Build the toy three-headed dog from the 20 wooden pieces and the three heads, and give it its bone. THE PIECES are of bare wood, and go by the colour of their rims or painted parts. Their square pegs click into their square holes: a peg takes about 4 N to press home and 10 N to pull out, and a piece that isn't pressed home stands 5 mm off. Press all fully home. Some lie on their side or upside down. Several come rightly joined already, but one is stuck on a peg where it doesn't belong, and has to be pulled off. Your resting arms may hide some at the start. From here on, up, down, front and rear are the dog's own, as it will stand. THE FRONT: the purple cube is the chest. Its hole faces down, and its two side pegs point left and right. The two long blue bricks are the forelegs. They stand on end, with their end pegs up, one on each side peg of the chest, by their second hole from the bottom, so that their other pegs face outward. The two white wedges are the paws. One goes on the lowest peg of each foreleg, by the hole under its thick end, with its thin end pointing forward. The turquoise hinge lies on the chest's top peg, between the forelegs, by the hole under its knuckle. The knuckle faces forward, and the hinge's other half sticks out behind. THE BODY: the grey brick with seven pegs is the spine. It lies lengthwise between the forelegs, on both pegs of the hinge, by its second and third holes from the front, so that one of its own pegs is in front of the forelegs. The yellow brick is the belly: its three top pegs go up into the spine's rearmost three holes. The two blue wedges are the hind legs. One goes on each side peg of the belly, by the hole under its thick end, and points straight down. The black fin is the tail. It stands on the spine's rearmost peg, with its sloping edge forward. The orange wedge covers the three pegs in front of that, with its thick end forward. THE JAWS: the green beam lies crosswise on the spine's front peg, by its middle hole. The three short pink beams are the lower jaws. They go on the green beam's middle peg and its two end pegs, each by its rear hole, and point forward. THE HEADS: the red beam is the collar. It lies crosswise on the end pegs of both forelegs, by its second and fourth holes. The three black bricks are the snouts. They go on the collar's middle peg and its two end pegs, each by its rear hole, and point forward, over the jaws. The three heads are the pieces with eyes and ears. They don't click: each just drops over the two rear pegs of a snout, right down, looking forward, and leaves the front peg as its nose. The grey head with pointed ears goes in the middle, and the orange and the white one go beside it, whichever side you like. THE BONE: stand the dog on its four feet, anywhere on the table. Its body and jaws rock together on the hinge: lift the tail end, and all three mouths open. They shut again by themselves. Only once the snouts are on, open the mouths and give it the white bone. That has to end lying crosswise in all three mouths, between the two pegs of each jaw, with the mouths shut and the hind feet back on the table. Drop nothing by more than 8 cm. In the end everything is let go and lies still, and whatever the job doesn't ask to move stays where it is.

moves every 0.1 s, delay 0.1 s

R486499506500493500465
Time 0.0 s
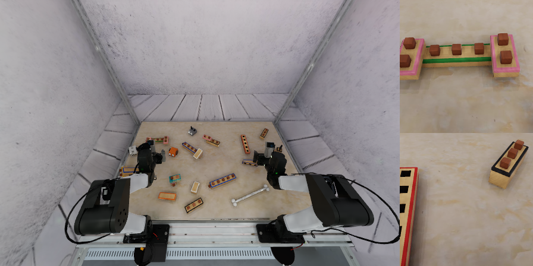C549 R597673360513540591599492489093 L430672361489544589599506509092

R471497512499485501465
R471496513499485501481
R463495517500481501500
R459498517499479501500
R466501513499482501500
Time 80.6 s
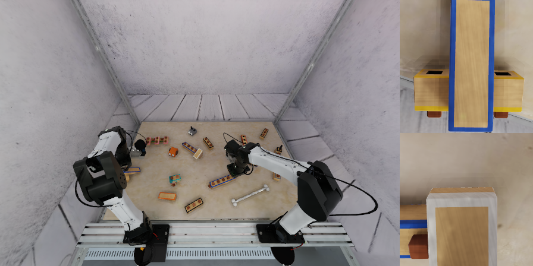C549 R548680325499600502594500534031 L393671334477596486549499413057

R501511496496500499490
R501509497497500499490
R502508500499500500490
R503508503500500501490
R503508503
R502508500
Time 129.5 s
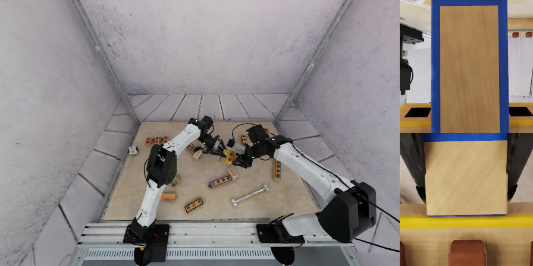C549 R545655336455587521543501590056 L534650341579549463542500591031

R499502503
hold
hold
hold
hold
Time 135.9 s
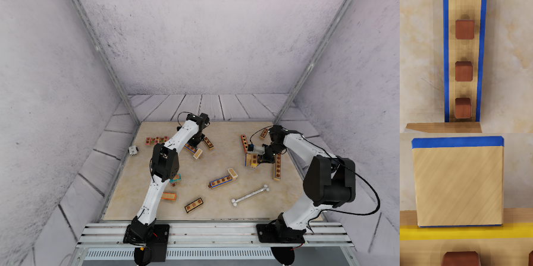C549 R585674345476597507527500596031 L491673371490598516559493580037

L488523507501502513500
L491521506500501510500
L493519504500501509500
L494519503499501508500
L494519503499501508500
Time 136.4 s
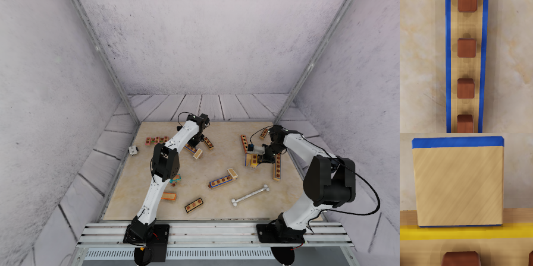C549 R585674345476597507527500596031 L490674372486598517560494580037

L495519503499501508500
L496516503499501506500
L498508502500501504500
L499499503
L500495503
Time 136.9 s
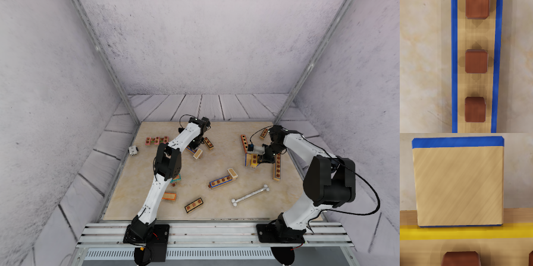C549 R585674345476597507527500596031 L488680372479597515561500580037

L501496502
L501497501
hold
hold
hold
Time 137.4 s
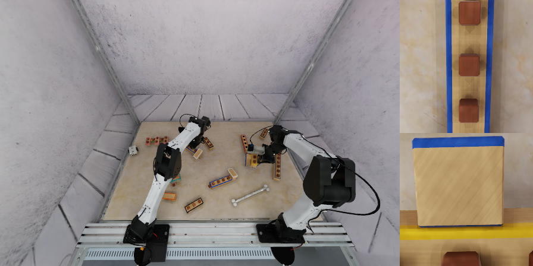C549 R585674345476597507527500596031 L488679373480596517561499579037

L500501498
L500501498
R500503501
R500506501 L500501498
R500508501
R500510500
R500511501
R501510502
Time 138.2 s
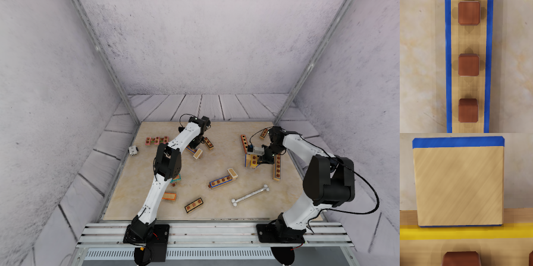C549 R585676344476597506527500596031 L488679373480596517561499579037

R501507503
R501504503
R500502502
hold
hold
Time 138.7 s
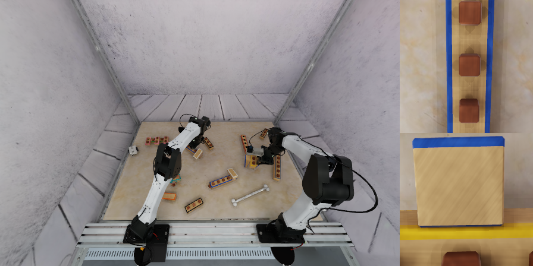C549 R586678345476597507527500596031 L488679373480596517561499579037

hold
hold
hold
L497509503500501500520
L494517505501501500520
L493519508501501499510
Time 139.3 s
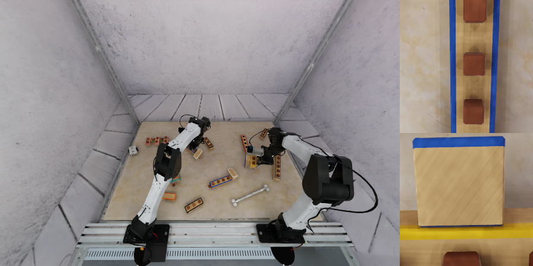C549 R586678345475597507527500596031 L488683372478597514561502579057

L496514512504501498500
L499507516506501497500
L497507515505500497500
L496503515505499497500
L496503514505499498500
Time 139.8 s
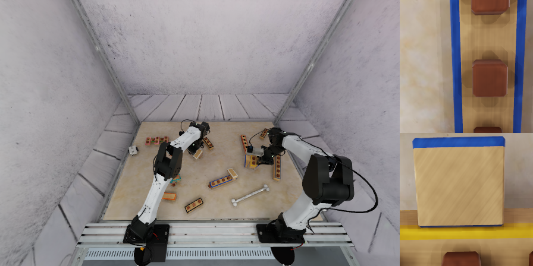C549 R586678345475597507527500596031 L487689372479597513563503578057

L496504512504499498500
L496505511504499498500
L495505511503499498500
L495504511503499499500
L496501511503499499500
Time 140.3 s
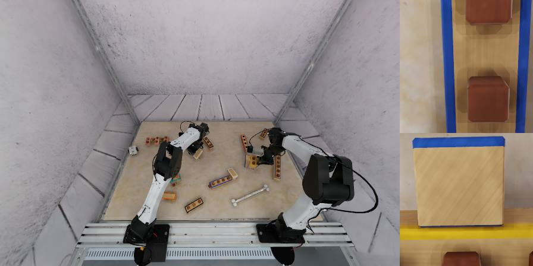C549 R586678345475597507527500596031 L487692373479597514563502578057

L496501510503499499500
L497501509503499499500
L496501509
L496501508
L496501508
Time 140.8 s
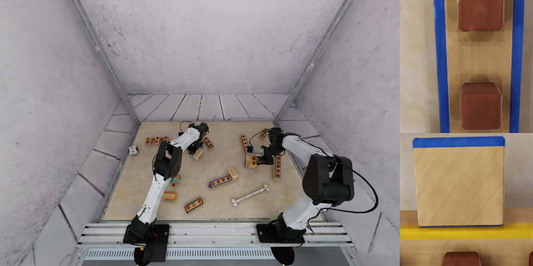C549 R586678345475597507527500596031 L487692374480597515563500578057

L496501507
L497501505
L499501502
hold
hold
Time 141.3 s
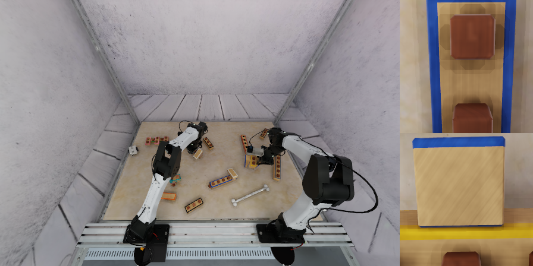C549 R586678345475597507527500596031 L486692376481597517562498579057

hold
hold
R501500500500500500527 L500501499500501501460
R501500500500500500527 L500501499500501501460
R500500500500500500524 L500500500500501500463
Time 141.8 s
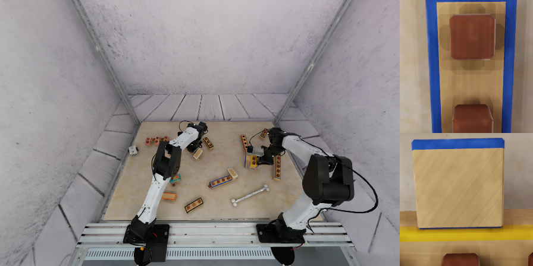C549 R586679345475597507527500596044 L486692375481597517562498578034

R500498500 L500500499500500501470
R500497500 L500500499500500501469
R500497500 L500500499500500500469
R502487500 L500487499500501500490
R504477499 L501475497
R500465498500499501500 L493458488502507501490
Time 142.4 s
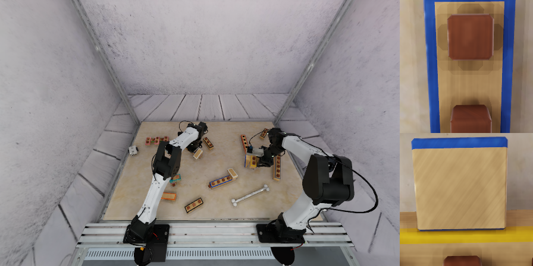C549 R586678345475597507527500596057 L486692375481597517562499578031

R496457494500498502500 L485442481505511501490
R483461490500497505500 L481435475508515500490
R471466487500496508500 L484432480513516498490
R464472485499495509500 L488440487514517497490
R456477486499494511500 L488450488513517498490
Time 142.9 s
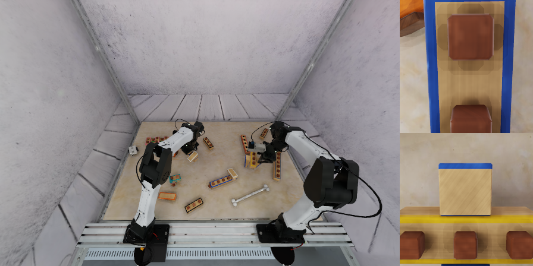C549 R582668345473596507524500597057 L479678363481596519573501568031

R453479489500495512500 L487456487512517499490
R451480489501496513500 L485457486512516499490
R450482490501496514500 L485453486512516498490
R449484489501496514500 L485451487513516498490
R449487490501496514500 L486453486512517498490
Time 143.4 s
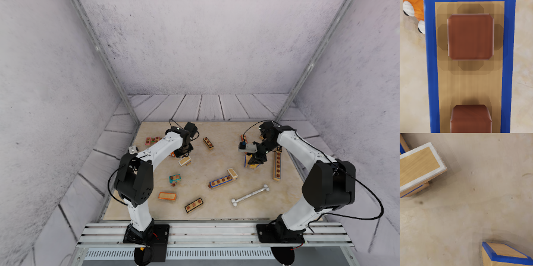C549 R565664341462592502514504599057 L472666353485595529586497552031

R463489493501498511500 L492464492510512498490
R464490495501498511500 L493465491509513498490
R461490495502498512500 L492466488509514497490
R453492493501496514500 L488462481509516497490
R462492493501497512500 L493464488509512496490
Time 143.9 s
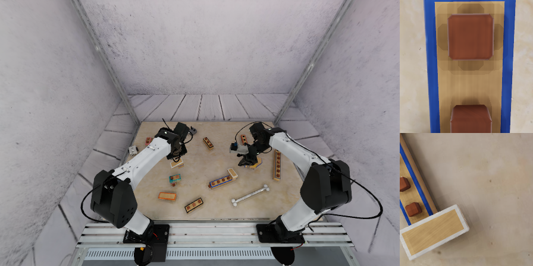C549 R550663338452588499508506600057 L466656345490592537593496536031

R462492495502497512500 L494463488509513496490
R460494495501497512500 L493466484508514497490
R453495494501496513500 L489465478507516498490
R462494495501497512500 L493468483507513497490
R462498496500497512500 L494467483508514497490
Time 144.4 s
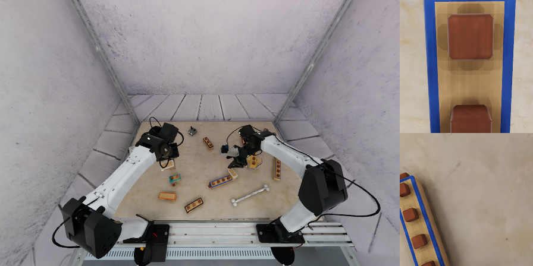C549 R535663335443582496500505600057 L460646338496589545597493521031

R460501496500497512500 L493469481507515498490
R453503496500496513500 L490465476507517498490
R462502496499496511500 L494469483507513497490
R462502497499496512500 L501477491506510497490
R460502497499496512500 L506485499505507497490
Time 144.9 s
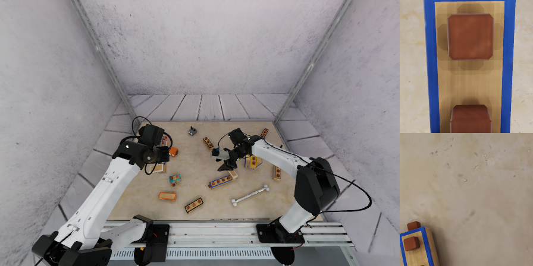C549 R522665332436576492494505600057 L455637330502587549600494507031

R453504495500495513500 L507487502505504496490
R462503494499496511500 L507486504505503496490
R463503495500496512500 L506486504505502495490
R461503497500496513500 L505486504505501496490
R454506496500495514500 L504487504505501496490
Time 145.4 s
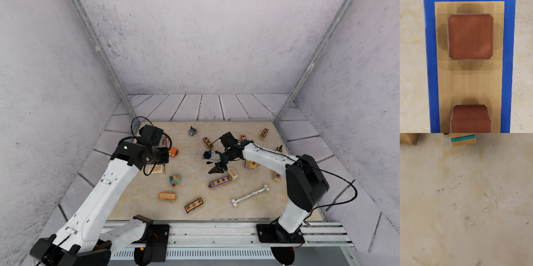C549 R509668330429570488488505599057 L456637329505587548600493503031

R463504495499496511500 L502488504505500497490
R462504495500496511500 L501492504504500498490
R461503497500496512500 L501496503
R457506497500495513500 L501499503
R463504496500495511500
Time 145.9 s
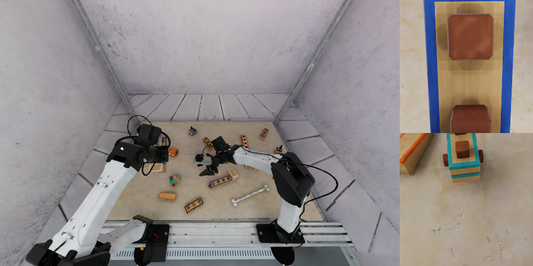C549 R496673328424563484482504598057 L456634330508585552599490502031

R467499499501496512500
R470494502502497512500
R471494502503497512500
R473495501502497510500
R476494500502497509500
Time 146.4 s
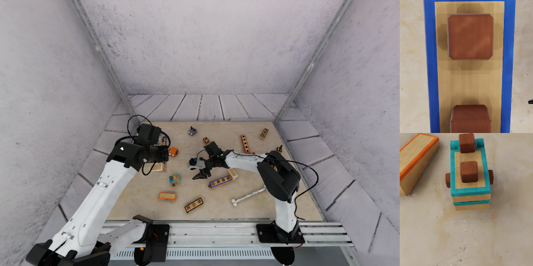C549 R486679326421557480478504598057 L456634330508585552599490502031

R479492501502497509500
R482492502502497508500
R483493501501497508500
R483493501501498507500
R483494499501497507500
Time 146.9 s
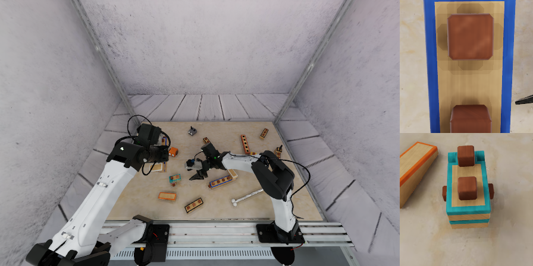C549 R482680326419554479477502597057 L456634330508585553599490502031

R485492500501498506500
R488491501502498506500
R490490502501498506500
R491490502501498505500
R491491501501498505500
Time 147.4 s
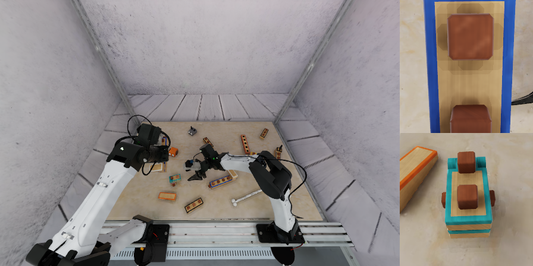C549 R480681325418553478476502597057 L456634330508585553599490502031

R492491501501499505500
R494493500501499504500
R495496500
R497498499
hold
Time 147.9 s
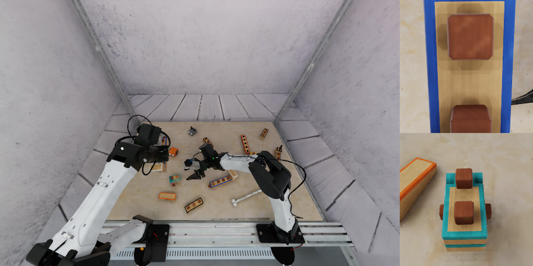C549 R478679326416550478475500597057 L456634330508585552599490502031

hold
hold
hold
R492506498
R484510496
R482512496
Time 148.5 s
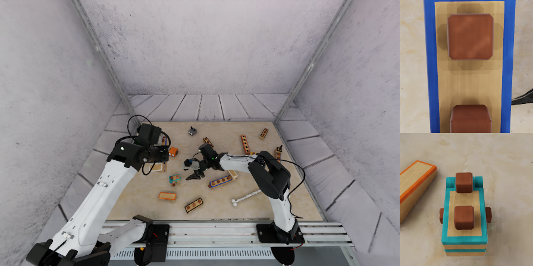C549 R477679325416549477474500597057 L456634330508585552599490502031

R483512497
R486509502
R488506505502503499500
R491505505502503499500
R493505504502503499500
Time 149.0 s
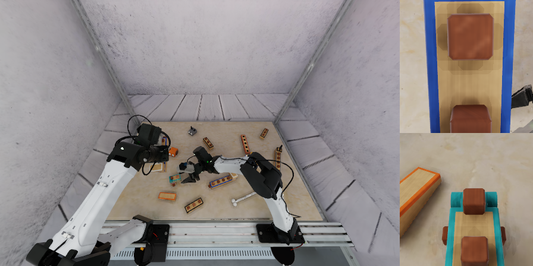C549 R470683322416548475472501596057 L456634330508585552599490502031

R493507504502503499500
R492507504502503499500
R492507504502503499500
R493506504502503499500
R496504505502503499500
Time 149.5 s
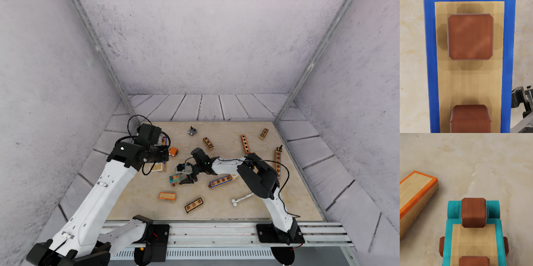C549 R467685321416548475472501596057 L456634330508585552599490502031

R498503506502503499500
R499502506502503499500
R499502506502502499500
R499503506502502499500
R500502505502502499500
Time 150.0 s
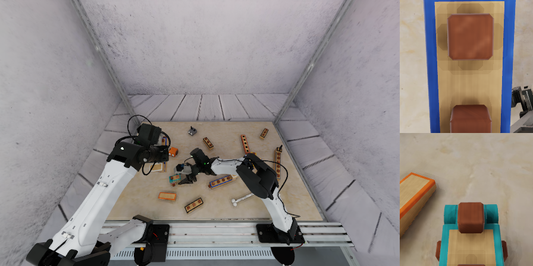C549 R467685322416548476473501596057 L456634330508585552599490502031

R501503503
R501502501
hold
hold
hold
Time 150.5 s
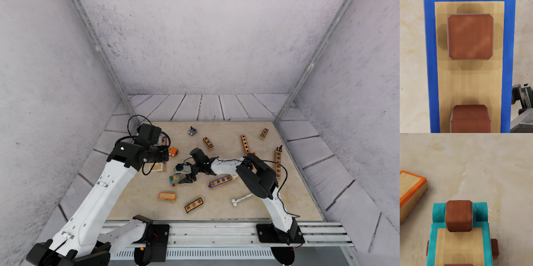C549 R466685323416549478475500597057 L456634330508585552599490502031

hold
R501501499
hold
R501501499
R501501499
R501501499
R501501499500500499460
R501500499500500500460
R501500499500500500461
R501500499500500500470
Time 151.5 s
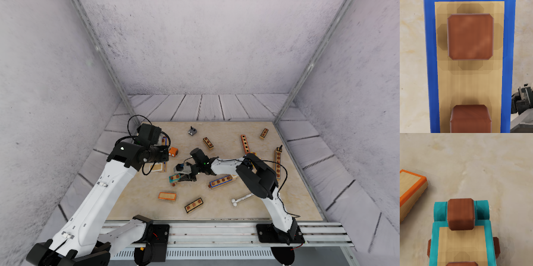C549 R467685323416549478475500597031 L456634330508585552599490502031

R501500499499500499470
R501500499499500499470
R502487501
R503474503498501499490
R507467503491503499490
R509461503485504500490
R507460503480505503490
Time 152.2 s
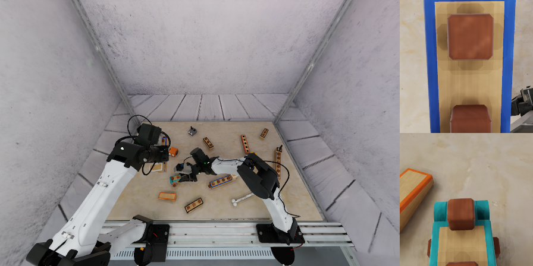C549 R468685322417551477476505597031 L456634330508585552599490502031

R508461504477506505490
R508464504475506505490
R508466502474506505490
R508467500474506506490
R508466500475506506490
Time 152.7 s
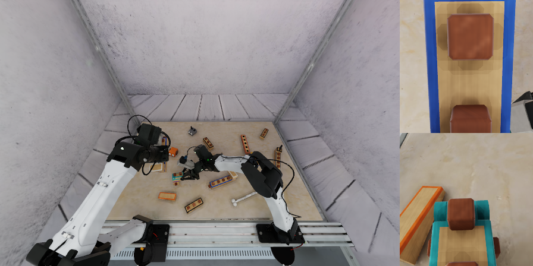C549 R472680323416545471486534593031 L456634330508585552599490502031

R507464501475505507490
R506461504476505508490
R507461504477505508490
R507462503477505508490
R507462503477505508490
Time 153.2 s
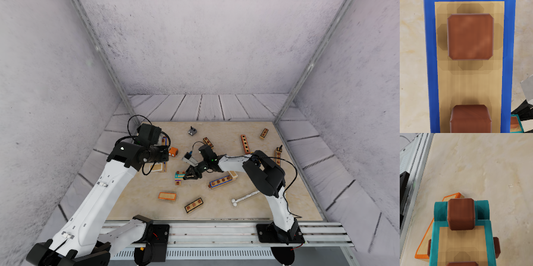C549 R476678322412535466495563577031 L456634330508585552599490502031

R507462504477505508490
R507462505478506508490
R508461506478506508490
R507460506479506508490 L513505499495505502490
R507460506479505508490 L527511499491509503490
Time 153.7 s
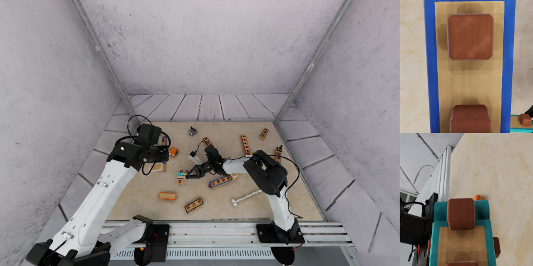C549 R480676322409523466503586551031 L457634330508585552599490502031

R508460506480505508490 L537514497487513505490
R508461506480506508490 L539511496488514505490
R509463506481506507490 L535507493489512505490
R508464507483505507490 L530506491490511505490
R506466507487504507490 L523505491491508505490
